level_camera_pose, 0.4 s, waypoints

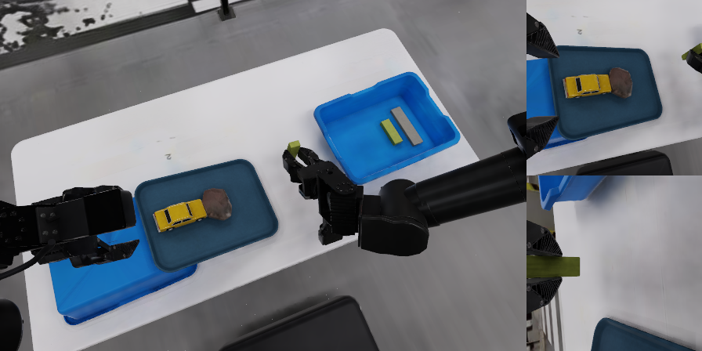R 75 717 321, -30 63 72, -95 -9 -31, 25. L -228 537 118, 21 94 27, 21 22 -95, 65. Camera 817, 0 94 35, 100 0 0
R519679330470563572405491469025 L443634279521594527521522405065

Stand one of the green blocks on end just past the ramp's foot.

R512687328469561572408500461000 L443634279521594527521522405066
